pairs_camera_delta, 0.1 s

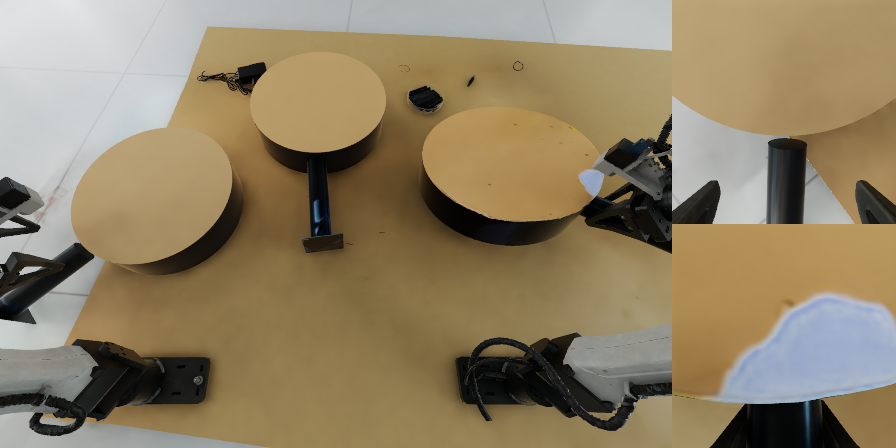R 457 -19 518, -34 13 93, 69 -64 35, 40. L -486 38 492, 33 10 94, 70 64 -31, 93. Camera 572, -1 -41 -91

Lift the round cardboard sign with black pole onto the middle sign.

R: position x=-14 y=-29 z=-30 rotation rx=+5.0 ry=-2.2 rz=+1.5 grip=-40 | L: position x=+0 y=+0 z=+0 grip=+1
